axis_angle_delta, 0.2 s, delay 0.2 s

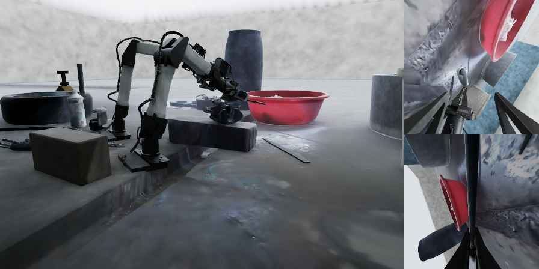R 531 -91 255, 86 1 -52, -52 8 -85, 7. L 486 61 326, 73 -32 -61, 66 6 75, 79. Camera -331 -1163 394, 50 84 -23, 86 -51 -1

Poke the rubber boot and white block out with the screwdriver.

right position: 0.3 -0.5 1.8; rotation: 0.43 -0.81 -0.40 4.0; gripper: 0.0
left position: 0.8 -2.8 -1.0; rotation: -0.93 0.16 -0.35 5.6; gripper: 7.8
